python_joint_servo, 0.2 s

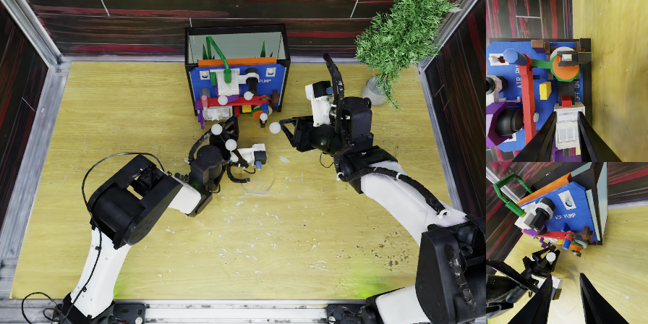R joints 14 93 55 7 -27 16, 422 -123 165, 63 61 -48, 41 -79 -45, 39. L joints -38 133 58 68 -18 88, 474 12 70, 94 -32 -12, -11 4 -99, 28. Camera 4 -5 857, 42 -1 -91, 0 -100 1
right.servo_j([0.237, 1.626, 0.961, 0.118, -0.465, 0.278])
right.gripper.move(0.039)
left.servo_j([-0.655, 2.322, 1.016, 1.190, -0.316, 1.535])
left.gripper.move(0.028)

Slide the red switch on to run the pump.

right.gripper.move(0.040)
left.servo_j([-0.653, 2.332, 1.036, 1.177, -0.324, 1.534])
left.gripper.move(0.027)
